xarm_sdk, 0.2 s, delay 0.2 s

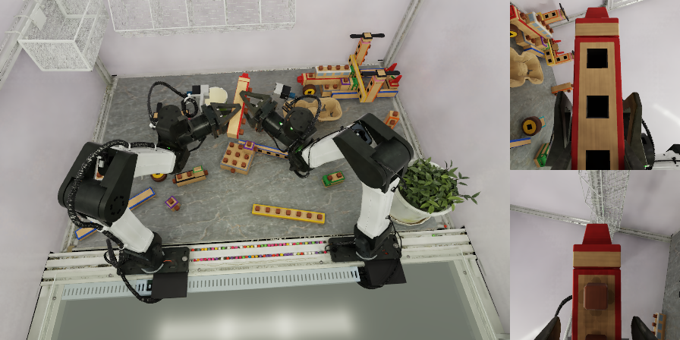R 383 19 243, 64 73 24, 26 9 -96, 55. L 352 41 235, 41 -91 5, -25 -6 97, 31. Camera -163 7 844, 47 -1 -88, -6 -100 -2
right.set_servo_cartesian([383.3, 18.9, 242.7, -75.7, -7.7, -43.0])
right.set_gripper_position(511)
left.set_servo_cartesian([351.9, 41.1, 235.4, 87.0, -14.6, 25.1])
left.set_gripper_position(292)

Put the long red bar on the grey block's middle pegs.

right.set_servo_cartesian([383.7, 19.2, 242.4, -75.8, -7.8, -43.0])
right.set_gripper_position(0)
left.set_servo_cartesian([352.0, 41.1, 235.6, 87.0, -14.7, 25.1])
left.set_gripper_position(0)
